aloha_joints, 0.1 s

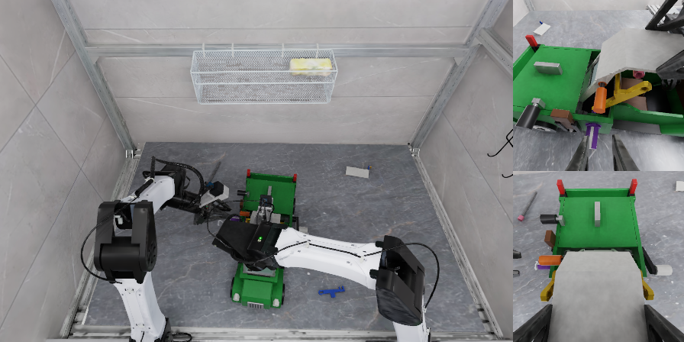R joints 66 115 95 -54 45 68, 282 48 160, 72 -10 -69, -15 -99 0, 84. L joints -1 111 77 -54 60 89, 356 155 130, 0 -87 -48, -100 0 0, 24. Camera -111 65 899, 63 0 -78, 0 -100 0
[-0.017, 1.944, 1.343, -0.940, 1.054, 1.547, 0.25, 1.160, 2.002, 1.664, -0.945, 0.777, 1.184, 0.89]

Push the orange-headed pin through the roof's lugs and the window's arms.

[-0.017, 1.944, 1.343, -0.940, 1.054, 1.547, 0.22, 1.160, 2.002, 1.664, -0.945, 0.779, 1.184, 0.45]
